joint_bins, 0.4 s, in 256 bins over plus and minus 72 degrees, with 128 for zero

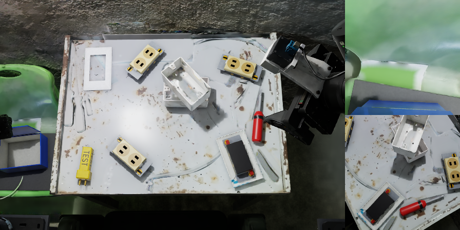R joints 40 76 86 -67 -12 -18, 220 -169 936, 27 51 -82, 88 -47 0, 95. L joints 30 154 46 49 11 17, 329 550 438, 54 8 -84, 15 -99 0, 33. Camera -1 -8 1504, 31 4 -95, 1 -100 -3

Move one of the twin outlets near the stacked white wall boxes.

128 128 128 128 128 128 255 129 118 120 125 128 128 90
